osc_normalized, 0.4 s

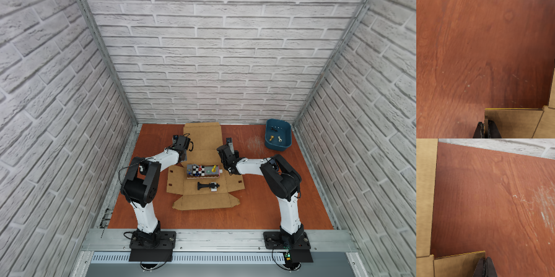R 460 -80 58, 82 -17 -54, -8 -98 18, 3. L 425 246 66, 54 30 -79, 25 -95 -19, 3. Camera -124 64 901, 63 -1 -78, 0 -100 1

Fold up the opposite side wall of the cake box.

[0.000, 0.001, -0.003, -0.010, 0.004, 0.002, 1.00, -0.003, -0.011, -0.003, 0.005, 0.001, -0.013, 1.00]
